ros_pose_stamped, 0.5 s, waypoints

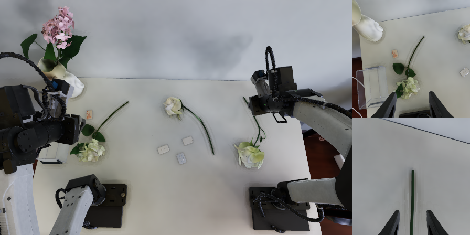R 329 -249 60, 36 10 -93, 27 -96 0, 37. L 186 325 240, 51 -8 -86, -15 -99 0, 45. Camera -1 48 786, 35 0 -94, 2 -100 1
right_pose: {position: {x: 0.3294, y: -0.2487, z: 0.0604}, orientation: {x: -0.973, y: -0.133, z: -0.189, w: 0.028}}
right_gripper: {position: 0.0370}
left_pose: {position: {x: 0.1861, y: 0.3251, z: 0.2401}, orientation: {x: 0.961, y: -0.075, z: 0.267, w: 0.021}}
left_gripper: {position: 0.0451}

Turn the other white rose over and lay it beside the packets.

right_pose: {position: {x: 0.3371, y: -0.2478, z: 0.0149}, orientation: {x: -0.975, y: -0.121, z: -0.185, w: 0.024}}
right_gripper: {position: 0.0378}
left_gripper: {position: 0.0454}
